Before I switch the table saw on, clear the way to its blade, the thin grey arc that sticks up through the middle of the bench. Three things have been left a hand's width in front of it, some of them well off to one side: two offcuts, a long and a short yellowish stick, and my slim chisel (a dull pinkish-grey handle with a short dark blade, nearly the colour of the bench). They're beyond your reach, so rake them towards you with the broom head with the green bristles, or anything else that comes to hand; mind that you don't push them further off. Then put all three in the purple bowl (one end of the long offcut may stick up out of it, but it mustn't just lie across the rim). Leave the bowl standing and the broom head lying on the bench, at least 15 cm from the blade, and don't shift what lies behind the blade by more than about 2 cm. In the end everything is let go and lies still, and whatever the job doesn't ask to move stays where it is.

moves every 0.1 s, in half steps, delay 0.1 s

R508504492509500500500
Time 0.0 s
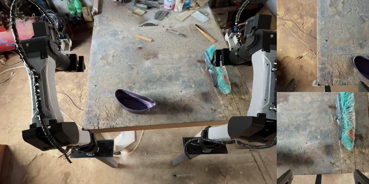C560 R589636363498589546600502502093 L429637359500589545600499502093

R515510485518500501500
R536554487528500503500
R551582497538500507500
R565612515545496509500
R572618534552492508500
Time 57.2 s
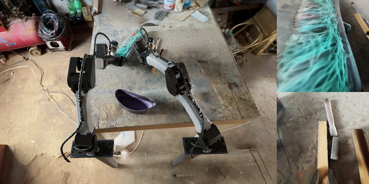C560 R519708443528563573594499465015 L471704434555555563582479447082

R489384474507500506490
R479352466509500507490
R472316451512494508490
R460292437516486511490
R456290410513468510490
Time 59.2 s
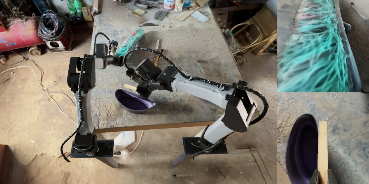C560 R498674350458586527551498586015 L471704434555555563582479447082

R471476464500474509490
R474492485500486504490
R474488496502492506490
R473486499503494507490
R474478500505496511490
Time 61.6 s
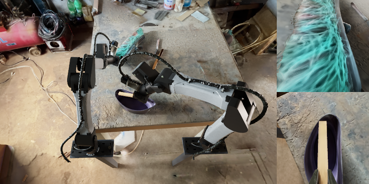C560 R493673344453586519538501593015 L471704434555555563582478447082

R502520499
R500538500
R497572499
R496604500499502498490
R494614502
R488610507
R486590508
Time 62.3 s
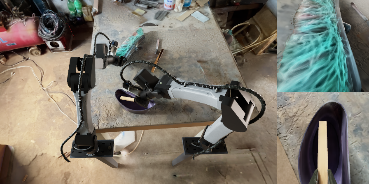C560 R494685343454587518538501593015 L471704434555555563582478447082

R488572507
R490552507
R493544505
R496540502499502498517
R502538499498502496517
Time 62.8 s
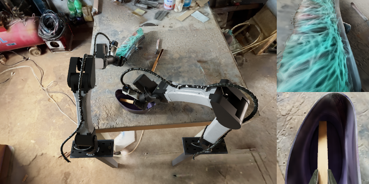C560 R492693344451585519538500593016 L471704434555555563582478447082

R505538496498502494514
R507538495498502494500
R508540494497502493500
R508540494497502493500
R508534494497502493500
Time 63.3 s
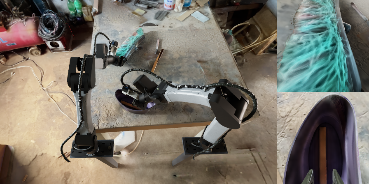C560 R492694344451585520538500593030 L471704434555555563582478447082

R506520498
R501506502
hold
R502504499
R503504497
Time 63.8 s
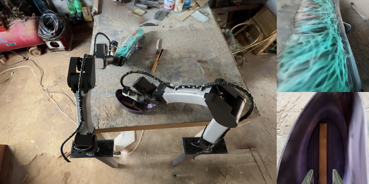C560 R492697344453586520539500592030 L471704434555555563582478447082

R503502497
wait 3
R500468500502500504500
R498434501504500509500
R502394499504502509500 L504500498498500501500
R503356501506502508500 L507498497
R538352512504522509500 L519500494495504504500
R584376518501542506500 L529502492492506506500
R637422519494564501500 L544502485487508510500
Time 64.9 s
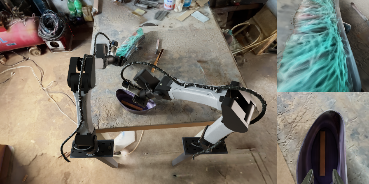C560 R495678344450583524544500590030 L472704434555555563582479447082

R662452526490576498500 L552504480485512511500
R672474525489582494506 L562510471483514512500
R670478524489584494506 L565516463483516512500
R668474525491584495505 L570522456485518511500
R667472523492584497500 L573524453486518508500
